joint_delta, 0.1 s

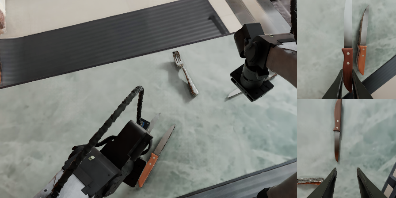R joints -10 101 74 -58 16 65, 323 -410 89, 3 -28 -96, -97 -25 4, 48. L joints -57 101 74 -44 -5 -11, 224 -9 90, 23 -21 -95, -71 -70 -2, 21. Camera 91 -22 701, 43 -13 -89, -29 -96 0

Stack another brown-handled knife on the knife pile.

R416584606529513437499 L485502486540508503479
